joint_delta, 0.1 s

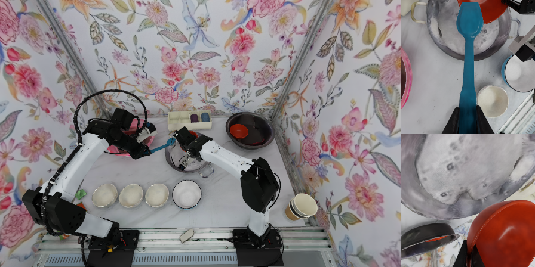R joints 44 105 87 -45 26 -103, 369 -45 159, 61 -3 -79, 50 79 35, 6. L joints -15 86 89 -74 19 28, 298 167 239, 23 -39 -89, -74 -66 10, 19. Camera -125 -64 872, 64 0 -77, -1 -100 0

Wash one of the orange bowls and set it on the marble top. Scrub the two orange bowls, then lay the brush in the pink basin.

R517529536456560482494 L558459499447525571481
